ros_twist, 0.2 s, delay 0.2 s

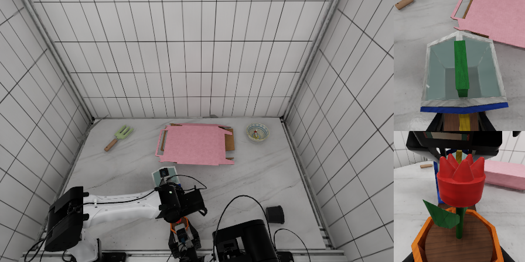R 111 7 70, 93 33 -15, 34 -94 5, 62. L 217 52 136, 67 23 -70, 31 -95 -2, 37. Camera -130 -64 898, 66 1 -75, 0 -100 -1

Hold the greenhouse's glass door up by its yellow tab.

right_twist: {linear: {x: 0.000, y: 0.000, z: 0.000}, angular: {x: 0.00, y: 0.00, z: 0.00}}
right_gripper: {position: 0.021}
left_twist: {linear: {x: -0.002, y: 0.001, z: 0.000}, angular: {x: 0.00, y: 0.00, z: 0.00}}
left_gripper: {position: 0.032}
